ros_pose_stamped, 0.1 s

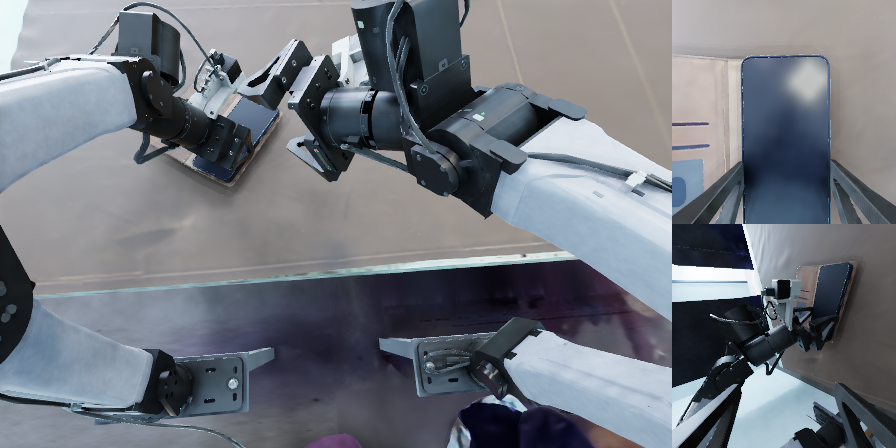R 298 49 212, 40 76 -51, -25 -44 -86, 91. L 377 150 36, 28 -30 -91, -54 -84 11, 78. Camera 58 7 555, 30 -5 -95, -7 -100 3
right_pose: {position: {x: 0.2984, y: 0.0486, z: 0.2118}, orientation: {x: -0.842, y: 0.215, z: -0.117, w: 0.482}}
right_gripper: {position: 0.0914}
left_pose: {position: {x: 0.3774, y: 0.1501, z: 0.0361}, orientation: {x: 0.942, y: -0.265, z: 0.177, w: 0.109}}
left_gripper: {position: 0.0782}

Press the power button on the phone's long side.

right_pose: {position: {x: 0.2984, y: 0.0486, z: 0.2117}, orientation: {x: -0.842, y: 0.215, z: -0.117, w: 0.481}}
right_gripper: {position: 0.0920}
left_pose: {position: {x: 0.4038, y: 0.1721, z: 0.0178}, orientation: {x: 0.949, y: -0.239, z: 0.202, w: 0.049}}
left_gripper: {position: 0.0639}
